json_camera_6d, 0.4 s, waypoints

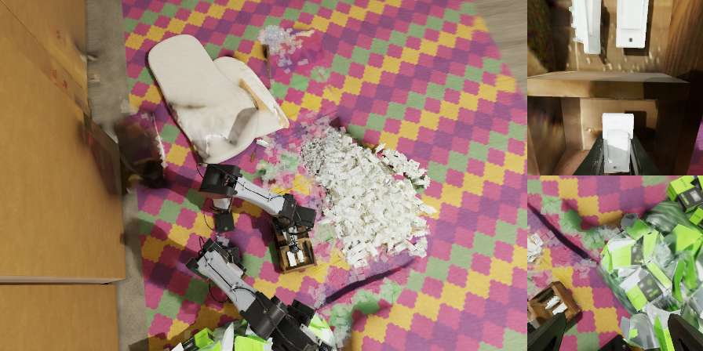R 105 437 885, 43 48 76, -46 85 -28, 92. L 91 214 1241, 6 49 87, -96 25 -7, 22. Camera 1292, 0 -32 -95
{"right": {"position": [0.105, 0.437, 0.885], "rotation": [0.781, 0.229, -0.581, -0.455, 0.845, -0.279], "gripper": 0.092}, "left": {"position": [0.091, 0.214, 1.241], "rotation": [0.256, 0.836, -0.486, -0.965, 0.254, -0.071], "gripper": 0.022}}

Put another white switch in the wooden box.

{"right": {"position": [0.105, 0.437, 0.886], "rotation": [0.783, 0.229, -0.579, -0.454, 0.846, -0.280], "gripper": 0.092}, "left": {"position": [0.082, 0.222, 1.260], "rotation": [0.242, 0.833, -0.498, -0.969, 0.231, -0.085], "gripper": 0.000}}
